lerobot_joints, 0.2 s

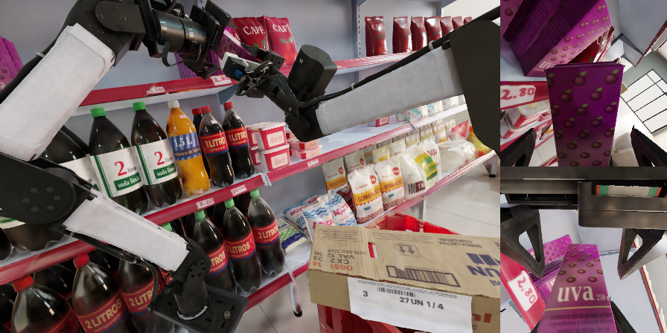R joints 60 120 105 59 -10 -72, 261 213 924, 19 70 69, -4 -70 71, 44. L joints -26 57 98 -43 -21 -45, 251 250 955, 100 -7 -1, -4 -71 71, 91. Camera -210 -28 813, 83 48 -28, 45 -88 -19
{"right_j1.pos": 60.4, "right_j2.pos": 119.7, "right_j3.pos": 104.8, "right_j4.pos": 59.3, "right_j5.pos": -10.4, "right_j6.pos": -72.0, "right_grip.pos": 48, "left_j1.pos": -25.9, "left_j2.pos": 56.7, "left_j3.pos": 98.1, "left_j4.pos": -42.7, "left_j5.pos": -21.2, "left_j6.pos": -45.0, "left_grip.pos": 99}

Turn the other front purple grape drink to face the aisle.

{"right_j1.pos": 60.4, "right_j2.pos": 119.7, "right_j3.pos": 104.8, "right_j4.pos": 59.3, "right_j5.pos": -10.4, "right_j6.pos": -72.0, "right_grip.pos": 21, "left_j1.pos": -24.2, "left_j2.pos": 57.1, "left_j3.pos": 96.9, "left_j4.pos": -41.1, "left_j5.pos": -18.4, "left_j6.pos": -44.9, "left_grip.pos": 100}
